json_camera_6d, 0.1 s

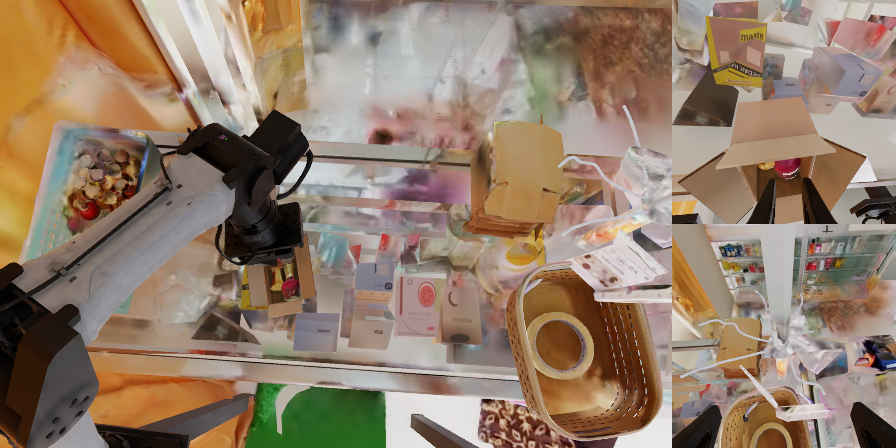R 372 58 424, 10 -65 75, 99 11 -5, 95. L -80 49 685, 17 49 85, 98 -18 -10, 21. Camera 739, 0 -28 -96
{"right": {"position": [0.372, 0.058, 0.424], "rotation": [0.049, -0.751, -0.659, 0.993, 0.106, -0.046], "gripper": 0.095}, "left": {"position": [-0.080, 0.049, 0.685], "rotation": [-0.101, -0.852, 0.514, 0.979, -0.176, -0.099], "gripper": 0.021}}

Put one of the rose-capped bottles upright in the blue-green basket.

{"right": {"position": [0.372, 0.058, 0.424], "rotation": [0.049, -0.750, -0.659, 0.993, 0.106, -0.046], "gripper": 0.095}, "left": {"position": [-0.080, 0.056, 0.697], "rotation": [-0.116, -0.850, 0.514, 0.977, -0.191, -0.094], "gripper": 0.016}}
